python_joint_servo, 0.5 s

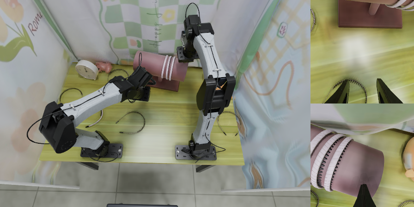R joints 9 108 111 -77 -1 0, 406 -165 217, 28 6 -96, 16 -99 -2, 0. L joints -43 75 57 -44 -9 -32, 250 36 147, 45 -19 -87, -18 -98 12, 42. Camera -185 -21 885, 46 0 -89, 2 -100 2
right.servo_j([0.154, 1.887, 1.943, -1.342, -0.016, -0.006])
right.gripper.move(0.000)
left.servo_j([-0.744, 1.314, 0.991, -0.765, -0.160, -0.553])
left.gripper.move(0.042)

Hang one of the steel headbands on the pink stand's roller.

right.servo_j([0.166, 1.934, 1.879, -1.325, -0.009, -0.001])
left.servo_j([-0.954, 1.174, 0.740, -0.663, -0.275, -0.797])
left.gripper.move(0.043)
